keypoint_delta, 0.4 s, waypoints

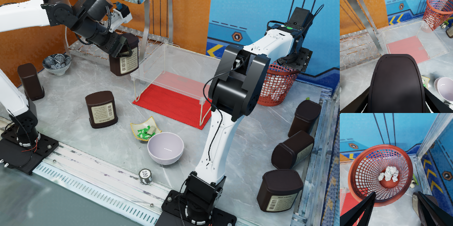R 385 582 870, 36 70 62, 85 2 -52, 84. L -153 546 889, 51 72 47, 66 1 -75, 71. Camera 807, 0 68 73, 100 0 0

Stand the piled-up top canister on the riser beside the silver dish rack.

R497500441496497504505496502 L563473542471484562515488489
